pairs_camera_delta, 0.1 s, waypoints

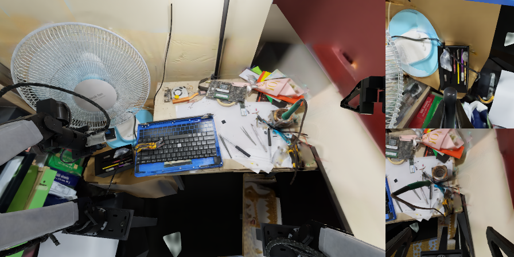R 376 -50 340, 10 4 99, 99 8 -10, 93. L -355 67 609, 13 27 95, 28 91 -30, 14. Camera 590, -4 -50 -86

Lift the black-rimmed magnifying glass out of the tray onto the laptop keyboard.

R: position x=+0 y=+0 z=+0 | L: position x=+36 y=-6 z=-32 rotation rx=-2.6 ry=-1.1 rz=-2.6 grip=-14
